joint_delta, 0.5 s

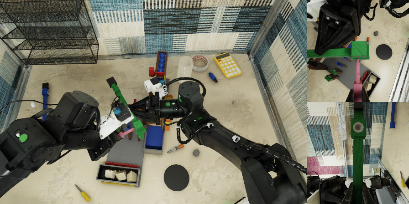R joints 26 95 54 37 -62 89, 318 12 252, 5 100 -4, -5 -4 -100, 14. L joints -44 78 86 -63 10 18, 226 52 272, 27 -51 -82, -90 -44 -2, 11. Camera 19 -46 827, 49 -2 -87, -5 -100 -1

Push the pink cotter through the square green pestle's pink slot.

R509484476564522523486 L508521524448512509489
